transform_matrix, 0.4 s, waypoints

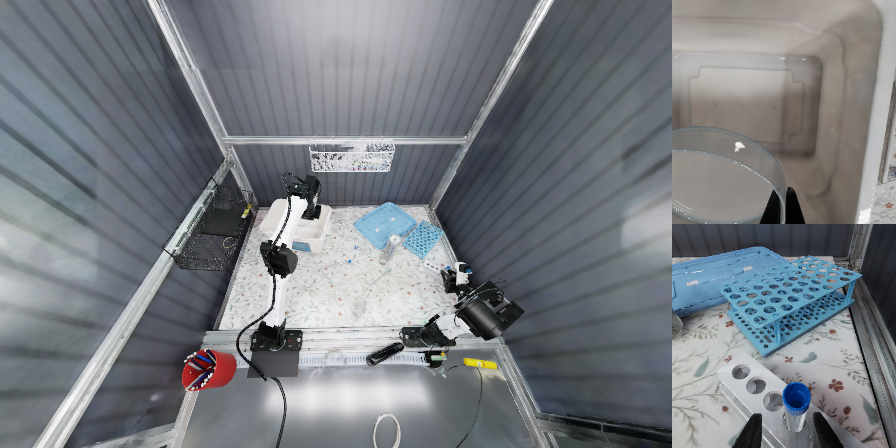R 248 -447 83, 94 12 -33, 11 -99 -4, 30. L 473 177 223, 32 -1 -95, -17 -98 -5, 3. Camera -121 68 902, 63 -1 -77, -2 -100 0
right matrix: 0.335 0.109 0.936 0.248 -0.001 -0.993 0.116 -0.447 0.942 -0.039 -0.333 0.083; gripper: 0.030
left matrix: 0.932 -0.169 0.321 0.473 -0.176 -0.984 -0.009 0.177 0.318 -0.048 -0.947 0.223; gripper: 0.003

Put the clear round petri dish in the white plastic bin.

right matrix: 0.322 0.187 0.928 0.215 0.103 -0.981 0.162 -0.421 0.941 0.043 -0.335 0.109; gripper: 0.031
left matrix: 0.932 -0.172 0.318 0.474 -0.179 -0.984 -0.008 0.176 0.314 -0.049 -0.948 0.221; gripper: 0.000
